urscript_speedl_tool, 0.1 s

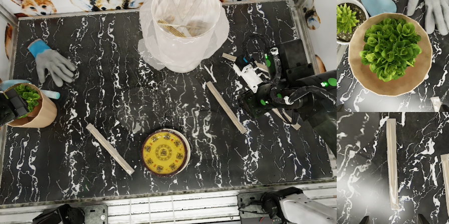R 215 570 180, -15 96 24, 84 0 54, 44. L -424 540 138, -20 92 34, 87 0 50, 92. Camera 746, -1 97 24, 100 1 0

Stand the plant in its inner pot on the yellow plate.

speedl(in_tool([0.000, 0.000, 0.000, 0.00, 0.00, 0.00]), a=5) # right
rq_move(131) # right
speedl(in_tool([-0.004, -0.003, 0.000, 0.03, 0.00, 0.01]), a=5) # left
rq_move(1) # left
